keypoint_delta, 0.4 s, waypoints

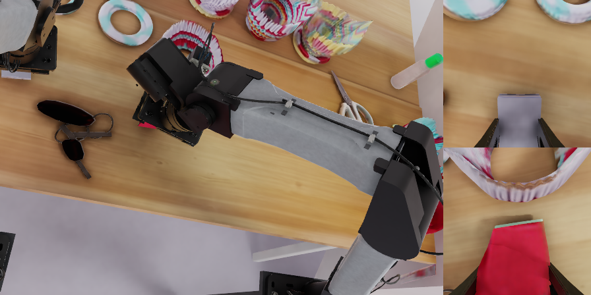R 208 677 317, 7 93 36, 96 4 -27, 63. L -35 675 369, -2 96 29, 99 -1 12, 40. Camera 710, 40 85 34, 91 -42 0

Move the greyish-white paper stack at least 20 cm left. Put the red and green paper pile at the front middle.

R503517496515505494506496498 L497518495493504487502502488
